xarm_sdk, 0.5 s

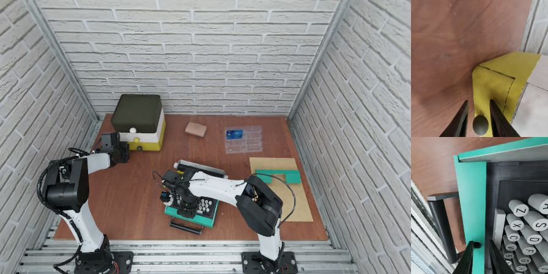R 165 -2 55, -10 3 -99, 95 -28 -10, 21. L 486 328 45, 71 -2 -71, 71 -1 71, 32. Camera -124 -56 905, 63 -1 -78, 0 -100 1
right.set_servo_cartesian([164.7, -2.2, 55.5, -174.0, -0.3, 73.7])
right.set_gripper_position(192)
left.set_servo_cartesian([486.1, 328.2, 45.4, 135.1, 0.1, 88.8])
left.set_gripper_position(292)

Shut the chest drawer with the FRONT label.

right.set_servo_cartesian([160.9, -1.9, 54.5, -173.9, -0.2, 73.8])
right.set_gripper_position(182)
left.set_servo_cartesian([474.0, 328.1, 54.0, 134.3, -0.5, 88.2])
